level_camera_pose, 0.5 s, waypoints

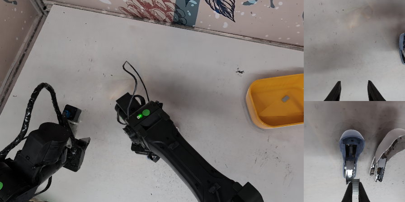R 10 708 119, 10 99 -6, 98 -11 -15, 11. L -192 627 130, 22 82 54, 93 -1 -37, 44. Camera 760, 0 93 36, 100 0 0
R503677280510599494598489485011 L452657283522582554593499463044

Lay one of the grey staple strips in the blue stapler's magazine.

R502682278510599494598489483004 L452657283522581554593499463043
